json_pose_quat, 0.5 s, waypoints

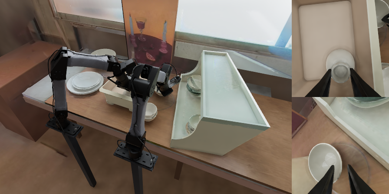R 457 -225 66, 53 -1 -85, -51 -80 -31, 34. L 324 -30 130, 42 -3 -91, -12 -99 -2, 46. Camera -409 -481 850, 67 31 -68, 41 -91 -1
{"right": {"position": [0.457, -0.225, 0.066], "rotation": [0.083, -0.911, 0.306, -0.264], "gripper": 0.034}, "left": {"position": [0.324, -0.030, 0.130], "rotation": [0.001, 0.975, -0.061, 0.213], "gripper": 0.046}}

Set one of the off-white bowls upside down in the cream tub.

{"right": {"position": [0.464, -0.227, 0.056], "rotation": [0.086, -0.904, 0.311, -0.279]}, "left": {"position": [0.323, -0.037, 0.126], "rotation": [0.008, 0.974, -0.060, 0.217], "gripper": 0.001}}
